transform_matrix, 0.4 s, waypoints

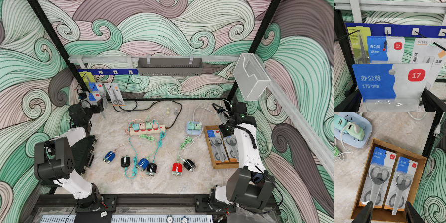R 321 -385 200, 41 -9 -91, 33 -91 24, 46. L 513 392 249, 100 0 -8, 0 -100 3, 84. Camera -108 -69 883, 64 1 -77, 0 -100 -1
right matrix: 0.849 0.328 0.413 0.321 0.395 -0.915 -0.085 -0.385 0.350 0.235 -0.907 0.200; gripper: 0.046
left matrix: 0.084 0.004 0.996 0.513 0.028 -1.000 0.002 0.392 0.996 0.028 -0.084 0.249; gripper: 0.084

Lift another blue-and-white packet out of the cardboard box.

right matrix: 0.958 0.183 0.220 0.305 0.193 -0.981 -0.022 -0.409 0.212 0.064 -0.975 0.176
left matrix: 0.037 -0.005 0.999 0.515 0.009 -1.000 -0.006 0.390 0.999 0.009 -0.037 0.260; gripper: 0.079
